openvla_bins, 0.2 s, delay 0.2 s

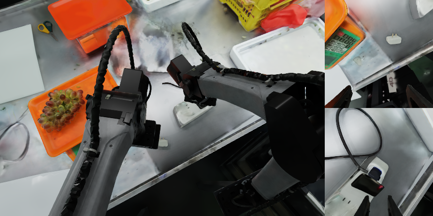R 154 -41 676, 38 4 93, 91 17 -38, 28. L -68 85 531, 2 34 94, 99 11 -6, 80. Camera 729, 0 -36 -93

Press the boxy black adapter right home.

131 129 132 101 102 89 0 137 136 160 124 131 132 217
